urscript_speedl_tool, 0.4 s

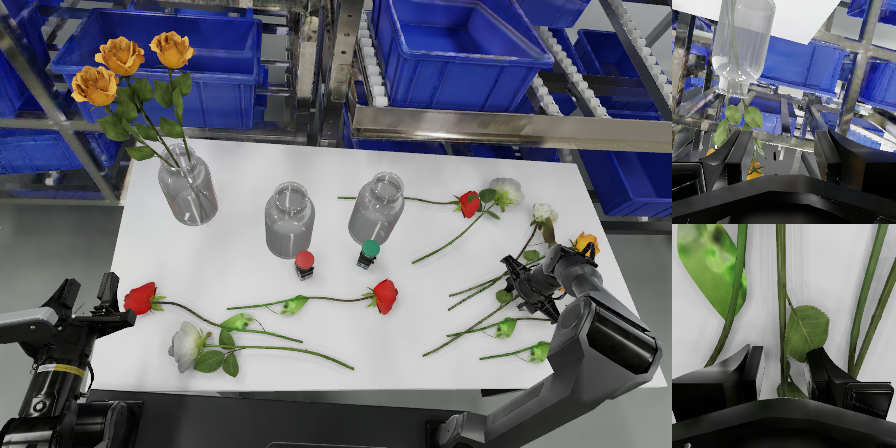R 523 828 285, 12 99 5, -51 2 86, 31. L -299 634 208, -8 24 97, -97 22 -13, 48. Camera 845, 11 88 47, 99 -13 0

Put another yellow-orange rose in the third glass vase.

speedl(in_tool([0.000, 0.001, 0.002, -0.01, 0.00, 0.00]), a=5) # right
rq_move(255) # right
speedl(in_tool([0.000, 0.000, 0.000, 0.00, 0.00, 0.00]), a=5) # left
rq_move(111) # left
